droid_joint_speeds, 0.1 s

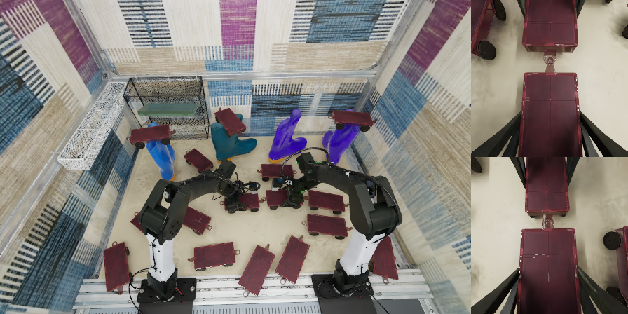R joints 12 106 67 -43 -35 -76, 325 -140 55, -1 58 -81, 100 0 -1, 75. L joints -30 111 70 -28 30 53, 320 23 43, 1 -59 -81, -100 -3 1, 75. Camera -114 57 879, 63 0 -78, -2 -100 -2

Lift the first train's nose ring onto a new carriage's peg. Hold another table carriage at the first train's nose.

[0.00, 0.07, 0.00, 0.00, -0.01, 0.00, 0.31, 0.00, 0.00, 0.00, -0.01, 0.00, 0.00, 0.31]
